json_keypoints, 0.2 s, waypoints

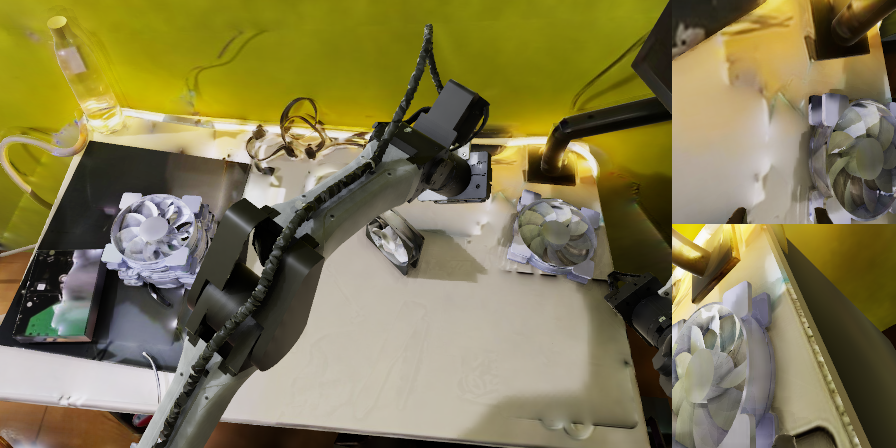R 553 -222 34, 72 42 -55, -2 -78 -63, 0. L 581 12 89, 51 -40 -76, 7 -87 50, 33. Camera 71 11 754, 48 21 -85, 41 -91 0
{"right": {"points": [466.0, -272.8, 100.0, 552.9, -214.5, 40.4, 552.4, -230.1, 27.8]}, "left": {"points": [520.3, 59.3, 180.5, 583.2, -11.0, 101.8, 579.5, 34.5, 75.8]}}

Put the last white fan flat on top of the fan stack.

{"right": {"points": [517.5, -289.8, 103.8, 600.9, -225.6, 45.3, 601.9, -241.3, 32.9]}, "left": {"points": [520.5, 58.7, 176.2, 581.3, -11.8, 96.1, 577.4, 33.2, 70.4]}}
